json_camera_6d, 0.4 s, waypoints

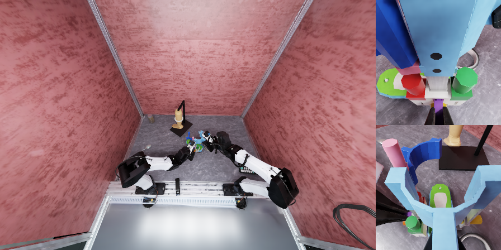R 123 129 800, -65 -7 76, 61 -64 46, 14. L 42 195 839, 55 -22 81, 80 43 -42, 8. Camera 873, 1 -64 -77
{"right": {"position": [0.123, 0.129, 0.800], "rotation": [-0.458, -0.763, -0.456, 0.609, -0.644, 0.464], "gripper": 0.014}, "left": {"position": [0.042, 0.195, 0.839], "rotation": [0.256, -0.877, -0.406, 0.798, 0.429, -0.424], "gripper": 0.008}}

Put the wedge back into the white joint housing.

{"right": {"position": [0.104, 0.147, 0.786], "rotation": [-0.444, -0.770, -0.459, 0.530, -0.638, 0.559], "gripper": 0.000}, "left": {"position": [0.052, 0.170, 0.821], "rotation": [0.223, -0.880, -0.419, 0.801, 0.410, -0.436], "gripper": 0.000}}
